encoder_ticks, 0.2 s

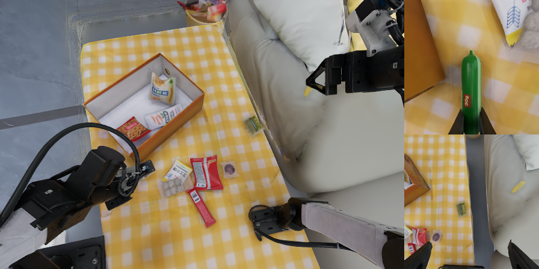R joints -13 77 100 -86 -7 -11, 272 -352 309, 47 2 -88, -1 -100 -3, 92. L joints -44 76 34 -27 3 29, 186 122 30, 23 -29 -93, -94 -30 -14, 16. Camera 90 -17 612, 32 -15 -93, -19 -98 9
1895,2927,3182,1074,1971,1928,92,1547,2910,2433,1737,2083,2382,16

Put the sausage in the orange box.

1895,2927,3182,1074,1971,1928,92,1548,2884,2473,1712,2085,2383,11
